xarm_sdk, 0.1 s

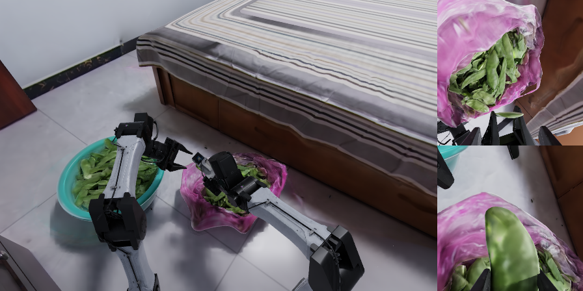R 373 50 226, 70 37 -61, 67 -65 37, 39. L 402 142 260, 20 -72 -66, 68 -39 62, 52. Camera -88 12 890, 67 2 -75, 2 -100 0
right.set_servo_cartesian([373.5, 50.4, 226.3, 149.2, -44.5, 68.7])
right.set_gripper_position(354)
left.set_servo_cartesian([402.1, 141.7, 260.1, 136.7, 24.3, 39.1])
left.set_gripper_position(472)

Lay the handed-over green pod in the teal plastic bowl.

right.set_servo_cartesian([381.0, 53.9, 232.7, 148.0, -45.9, 69.5])
right.set_gripper_position(334)
left.set_servo_cartesian([396.6, 131.2, 268.9, 133.8, 25.7, 36.7])
left.set_gripper_position(476)
